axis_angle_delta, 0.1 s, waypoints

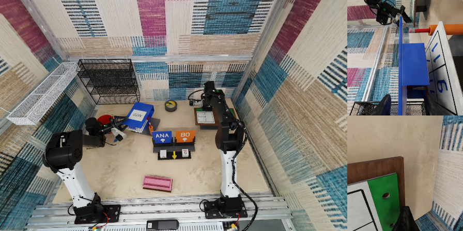R 582 -289 111, 49 -3 -87, 87 -6 49, 0. L 452 216 141, 46 -89 0, 0 0 -100, 47. Camera -66 -59 784, 65 -1 -76, -3 -100 -1

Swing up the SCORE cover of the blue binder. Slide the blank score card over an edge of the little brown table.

right position: 0.0 0.0 0.0; rotation: -0.55 0.70 0.46 1.2
left position: 0.4 0.3 0.1; rotation: -0.10 0.98 -0.19 0.7; gripper: 4.7
